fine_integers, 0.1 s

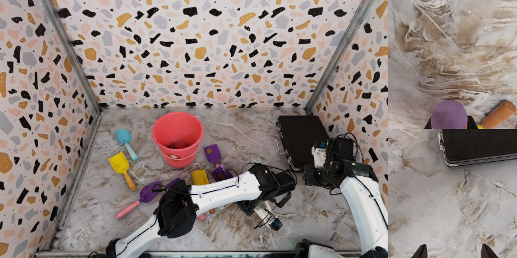R 247 -370 162, 41 -11 -91, -14 -99 6, 49. L 178 -135 99, 19 0 -98, -63 77 -12, 22. Camera -132 58 876, 65 0 -76, 0 -100 0
24737,-37013,16185,29772,-1859,6468,4917,17812,-13494,9926,-10091,27853,-923,2239

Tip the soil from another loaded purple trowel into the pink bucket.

24737,-37013,16185,29772,-1859,6468,4966,21160,-9984,17043,-11009,26977,-2302,1178
